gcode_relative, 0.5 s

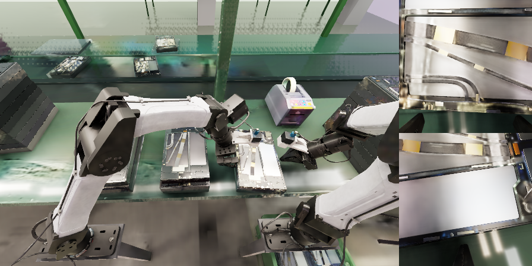R 228 -338 39, 16 56 -82, 97 -25 2, 0. L 251 -149 47, -1 -40 -92, -100 9 -3, 94. Camera -71 -17 557, 64 -3 -77, -3 -100 1

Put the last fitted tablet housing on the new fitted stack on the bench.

T1 G91 G1 X0.3 Y-0.3 Z0.1 A-0.1 B0.0 C0.0 S0.0
T2 G91 G1 X-0.7 Y0.0 Z-0.1 A0.0 B0.0 C0.0 S94.3
